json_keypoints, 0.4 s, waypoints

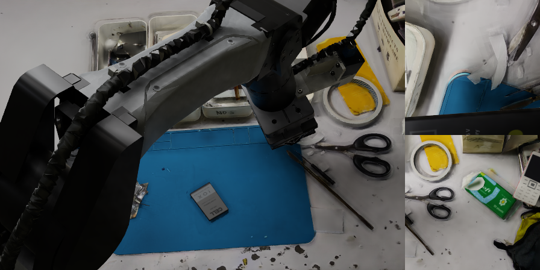R 272 -277 322, 48 0 -87, 0 -100 0, 93. L 360 -71 81, 14 -21 -97, -93 -37 -5, 70. Camera -4 5 704, 48 4 -88, 1 -100 -4
{"right": {"points": [213.9, -277.0, 426.8, 272.0, -220.5, 321.7, 272.1, -333.6, 321.9]}, "left": {"points": [343.8, -45.6, 196.8, 318.8, -88.1, 78.5, 402.1, -54.5, 83.1]}}

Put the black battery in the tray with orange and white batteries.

{"right": {"points": [213.8, -276.9, 426.9, 271.9, -220.4, 321.9, 272.0, -333.6, 322.0]}, "left": {"points": [414.0, -50.4, 206.0, 399.0, -81.2, 84.7, 474.6, -72.4, 97.6]}}
